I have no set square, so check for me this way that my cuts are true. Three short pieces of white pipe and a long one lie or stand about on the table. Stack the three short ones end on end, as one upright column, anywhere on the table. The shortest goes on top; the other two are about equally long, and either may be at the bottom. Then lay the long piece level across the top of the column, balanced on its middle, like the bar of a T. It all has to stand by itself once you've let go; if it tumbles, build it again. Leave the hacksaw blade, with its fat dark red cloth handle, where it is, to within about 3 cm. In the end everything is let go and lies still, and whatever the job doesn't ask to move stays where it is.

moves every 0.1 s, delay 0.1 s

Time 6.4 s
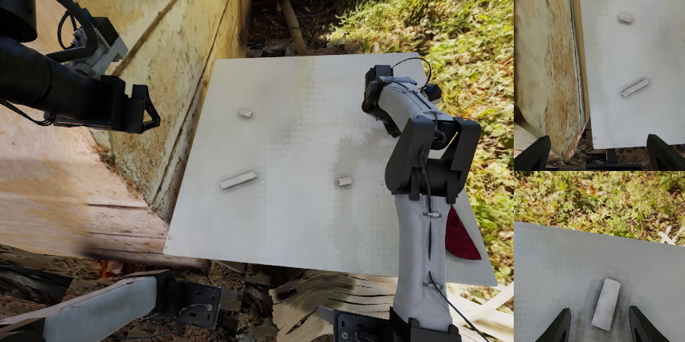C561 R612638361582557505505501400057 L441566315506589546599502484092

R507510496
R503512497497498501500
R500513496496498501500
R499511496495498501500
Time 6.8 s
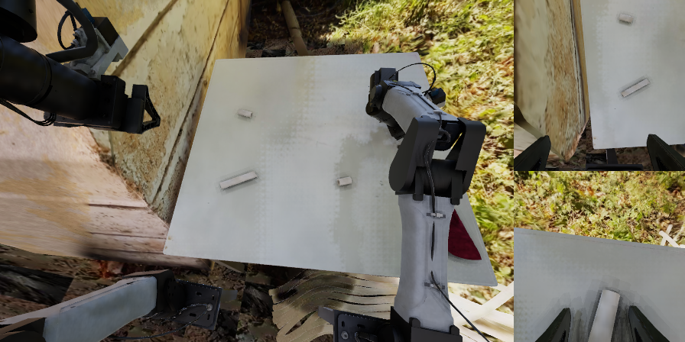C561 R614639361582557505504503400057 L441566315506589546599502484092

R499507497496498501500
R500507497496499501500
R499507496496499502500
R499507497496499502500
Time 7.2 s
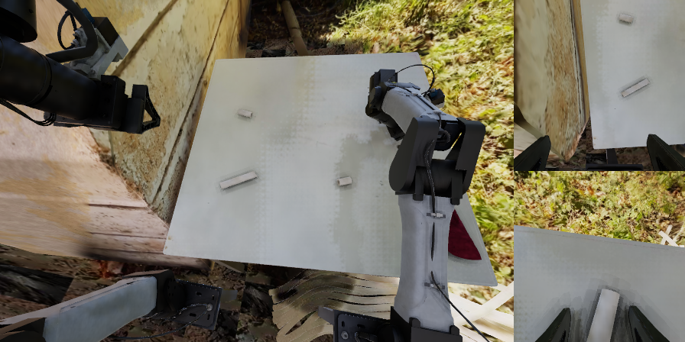C561 R614639361582557505505502400057 L441566315506589546599502484092

R500505498497499501500
R499504500
R499502500
hold
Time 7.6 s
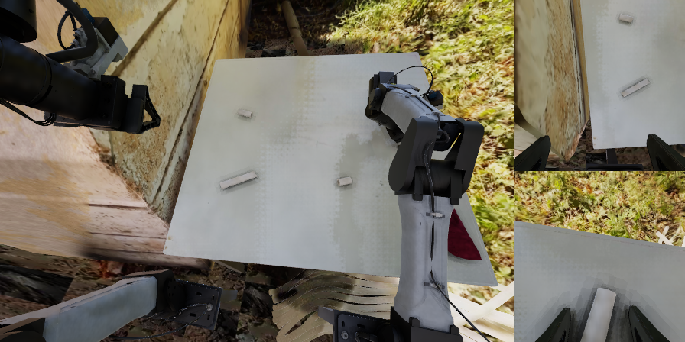C561 R614641360582557504505499400057 L441566315506589546599502484092

hold
hold
R499499501501500501460
R500499501501500501460
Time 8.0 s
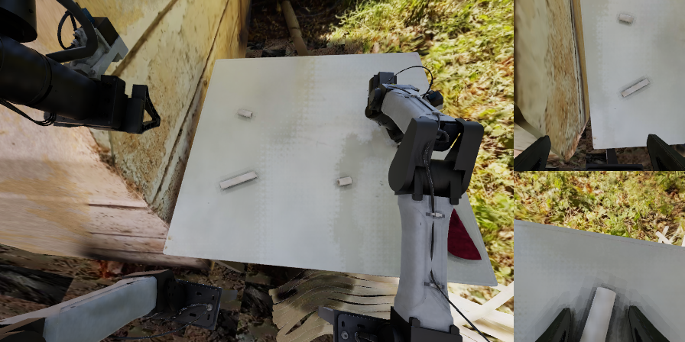C561 R614641360582558504505498400035 L441566315506589546599502484092

R500499501501500501477
R500499501501500500494
R500499501501500500495
R500499500501500500495
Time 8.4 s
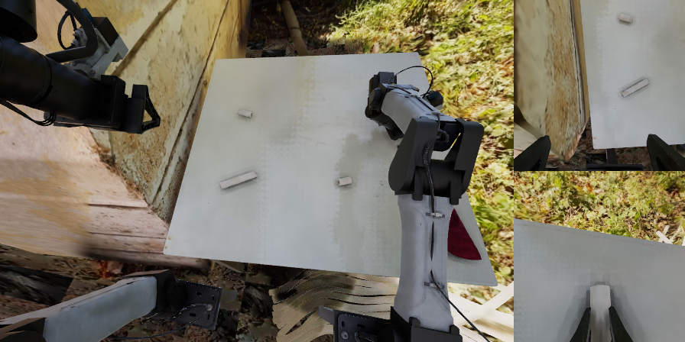C561 R614641360581558504506499400017 L441566315506589546599502484092

R500499500501500500505
hold
hold
hold
hold
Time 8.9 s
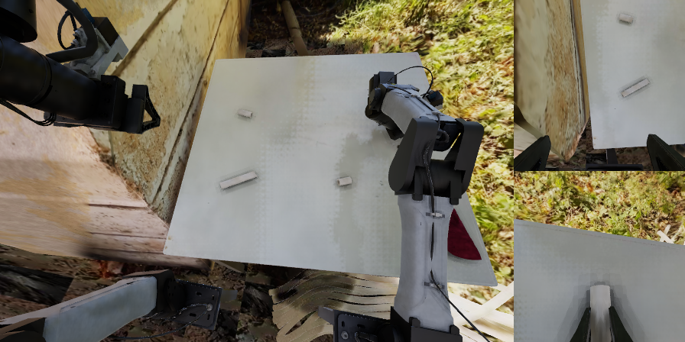C561 R614641361581558504506500400017 L441566315506589546599502484092

hold
R497490498499500501500
R495481497
R479472495499499507500
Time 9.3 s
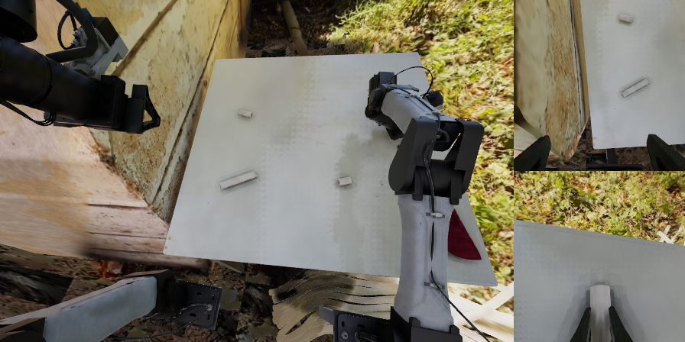C561 R614641360582558503506498400017 L441566315506589546599502484092

R462463496501498512500
R442460498505498520500
R426456503509498525500
R417455506511498529500
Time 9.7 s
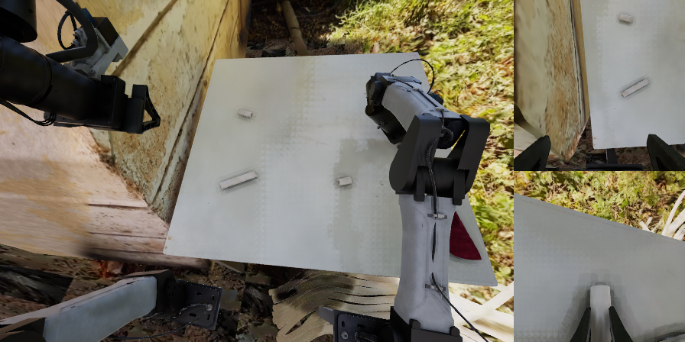C561 R605639351572569493507483402017 L441566315506589546599502484092

R416459506512499531500
R419466502510500534500
R419471498507500536500
R418475497505499538500
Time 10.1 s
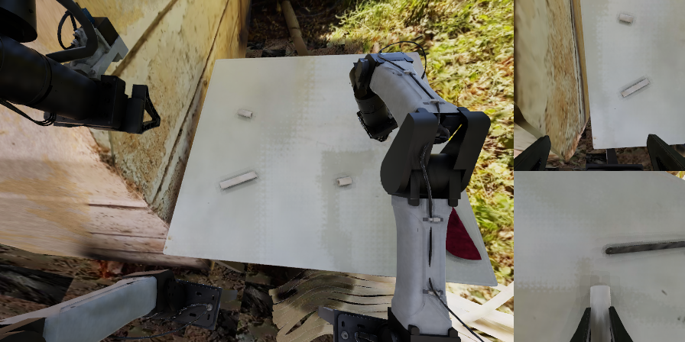C561 R579633347543590493513486402017 L441566315506589546599502484092

R416475497505498539500
R413474496504498539500
R412474492502498540500
R410477489501497540500
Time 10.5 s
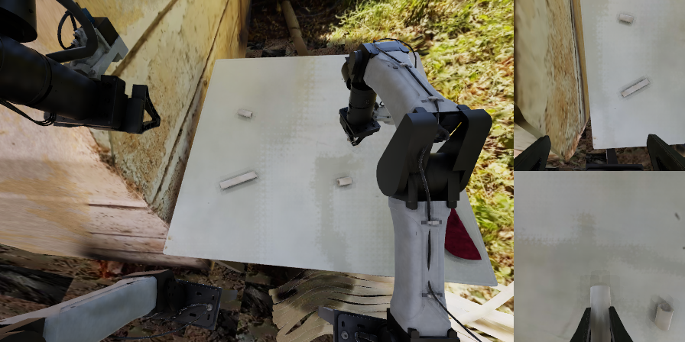C561 R556631344506599491518490402017 L441566315506589546599502484092

R410481486499497539500
R408483483498497538500
R407484484499497537500
R412485484499498533500
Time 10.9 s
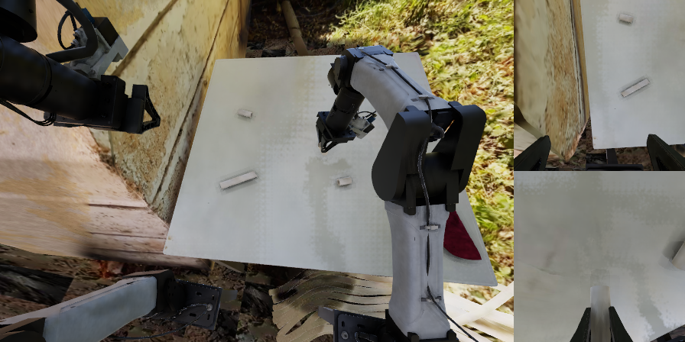C561 R536633339476596486523492403017 L441566315506589546599502484092

R419484485499498529500
R433485487500499523500
R444487489500500518500
R459489492500500512500
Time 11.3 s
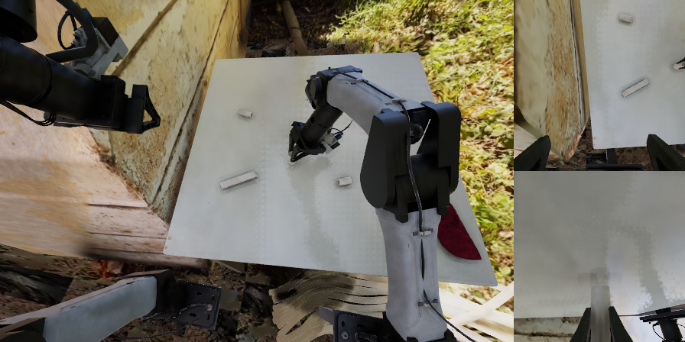C561 R514636334453586483527496404017 L441566315506589546599502484092

R470492495501501508500
R480492498502501505500
R486493498501500503500
R488495498
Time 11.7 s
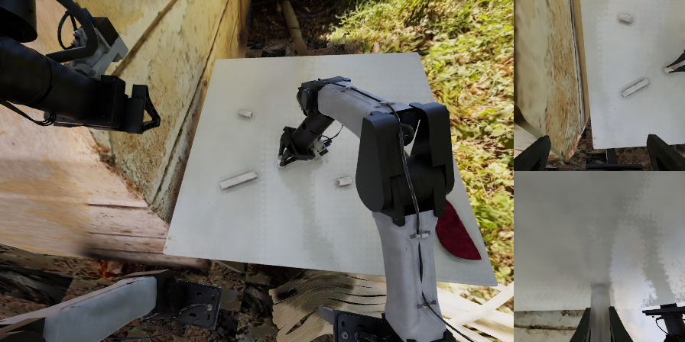C561 R508638333447583483526497403018 L441566315506589546599502484092

R489496499
R489497498
R489497498
R489497498
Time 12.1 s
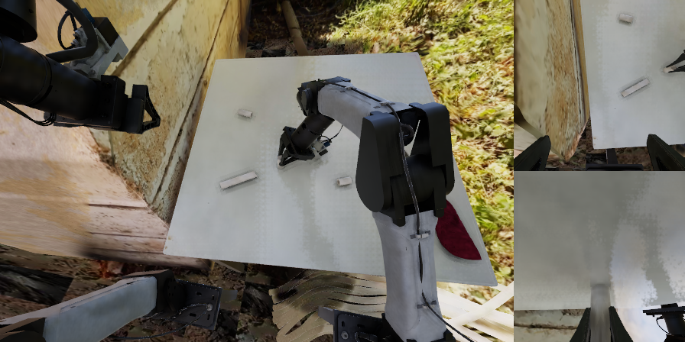C561 R507638333446583484526498403018 L441566315506589546599502484092

R490497498
R490497498
R490497498
R491497498
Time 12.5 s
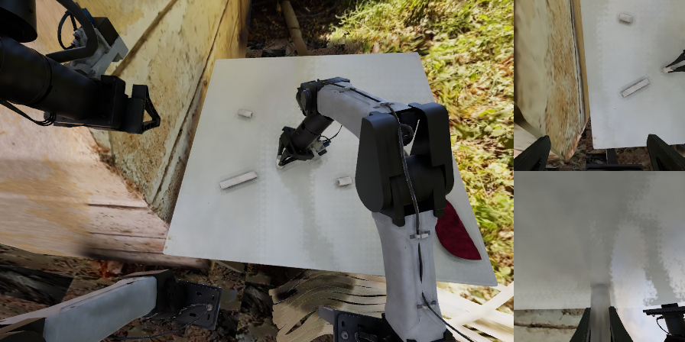C561 R506638333446582483527498404018 L441566315506589546599502484092

R495497499
R500498501
R501498502
R501497501
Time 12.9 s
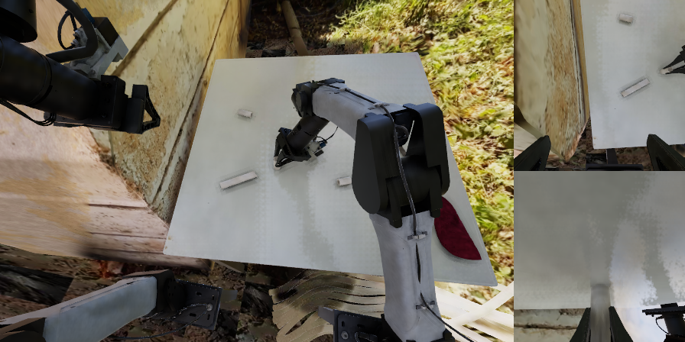C561 R504638332446582483527498404018 L441566315506589546599502484092

R501498501
R501498501
R500498501
R500498501
R500498500
R500498500
R499498500
R499498500
R500498500
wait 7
R500498501501500500531
R500499501501500500531
R500500500500500500516
hold
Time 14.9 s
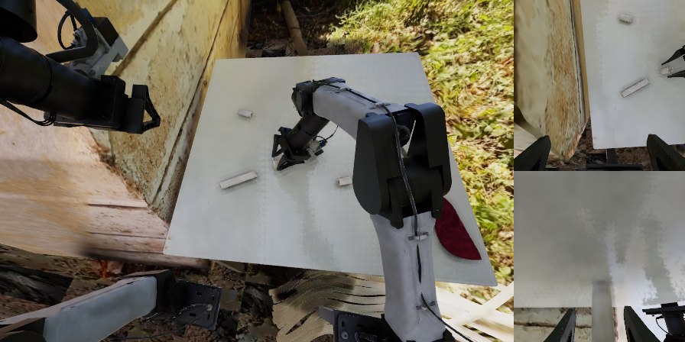C561 R504637333446582484527499404047 L441566315506589546599502484092

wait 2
R504492501
R508482502
R511468510506497499500
R513455522513494500500
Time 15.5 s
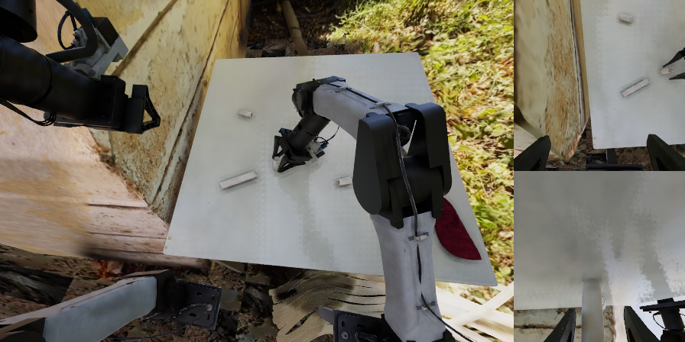C561 R505634331447582480528495404047 L441566315506589546599502484092

R509460536525485498500
R503470545535478495500
R498485545540472492500
R496497541540469490500
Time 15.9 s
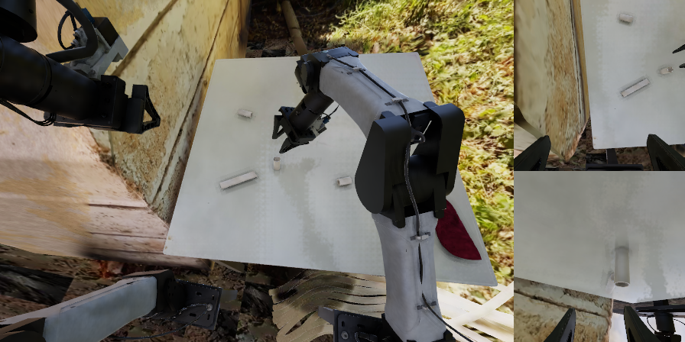C561 R506623341448585494540518410047 L441566315506589546599502484092

R493502536540468488506
R490501534540467488506
R492503529539467487500
R493503527539467486500
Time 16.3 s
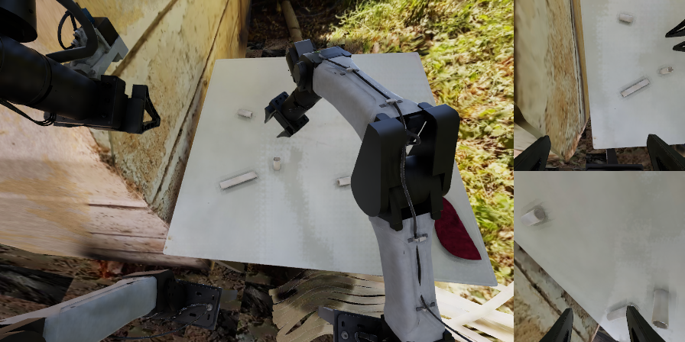C561 R502622355451585517565549441053 L441566315506589546599502484092

R494502526539468486500
R493502525539468486500
R491502524539468486500
R490503524539468486500
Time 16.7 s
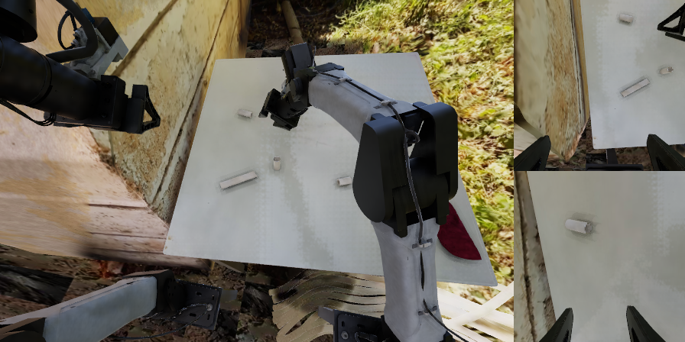C561 R498623367448576540581558495053 L441566315506589546599502484092

R488505524539467486500
R486507524539467486500
R484516524538467486500
R483532524535467486500
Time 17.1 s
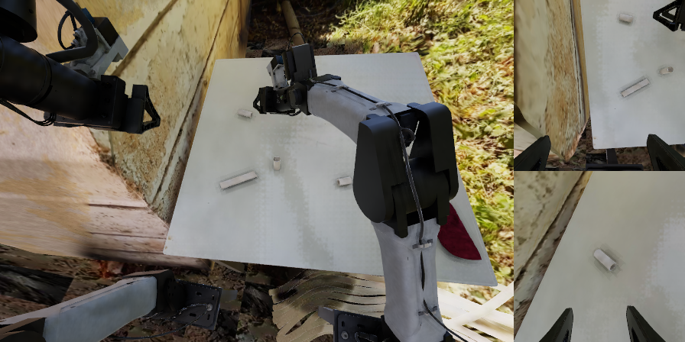C561 R494616376442560555581543540053 L441566315506589546599502484092

R483549522530470486500
R483550523527472488500
R486540522524477490500
R489529521522481493500
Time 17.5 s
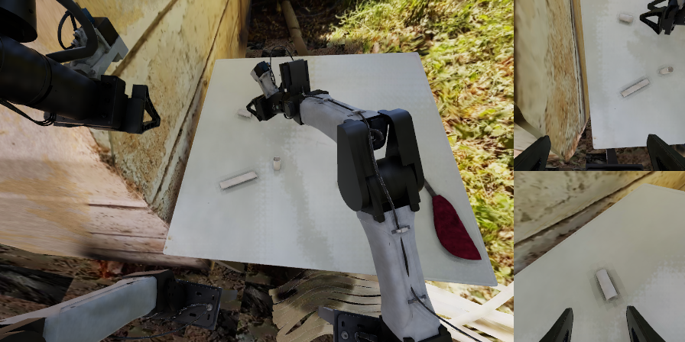C561 R487624383431549553567516572053 L441566315506589546599502484092

R494526517514488495500
R497529512507493497500
R501528508502497498500
R503527505
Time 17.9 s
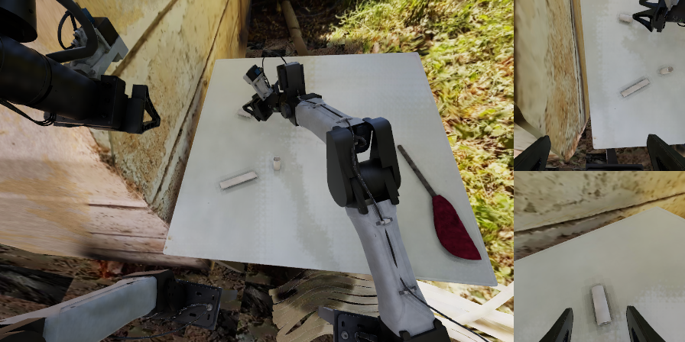C561 R483626387426543552557501582053 L441566315506589546599502484092

R504525504
R504523504
R504523504
R505523503
